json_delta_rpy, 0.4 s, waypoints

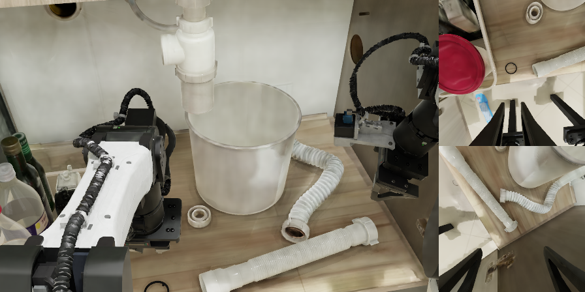R 350 -271 228, 31 18 -93, 89 -41 22, 94. L 302 114 177, 19 -2 -98, -18 -98 -1, 25. Camera -162 88 772, 74 -13 -65, -17 -98 0

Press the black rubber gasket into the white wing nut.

{"right": {"position": {"x": 10.6, "y": -15.3, "z": -41.3}, "rotation": {"roll": -11.0, "pitch": 16.3, "yaw": 24.6}}, "left": {"position": {"x": 7.2, "y": -19.8, "z": -70.1}, "rotation": {"roll": 1.5, "pitch": 12.0, "yaw": -1.3}}}
